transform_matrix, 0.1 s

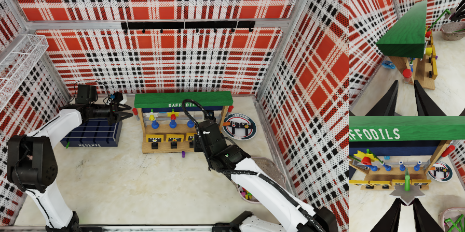R 315 -185 223, 80 3 -61, 3 -100 -1, 24. L 447 129 215, 33 -84 -43, -94 -28 -19, 34. Camera -130 -72 877, 64 1 -77, 0 -100 -1
right matrix: 0.606 0.027 0.795 0.315 0.011 -1.000 0.026 -0.185 0.796 -0.007 -0.606 0.223; gripper: 0.024
left matrix: -0.043 -0.942 0.332 0.447 -0.464 -0.275 -0.842 0.129 0.885 -0.190 -0.426 0.215; gripper: 0.034

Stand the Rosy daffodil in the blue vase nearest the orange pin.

right matrix: 0.606 0.024 0.795 0.314 0.007 -1.000 0.025 -0.185 0.795 -0.010 -0.606 0.223; gripper: 0.000
left matrix: -0.055 -0.944 0.326 0.449 -0.470 -0.263 -0.842 0.118 0.881 -0.200 -0.429 0.212
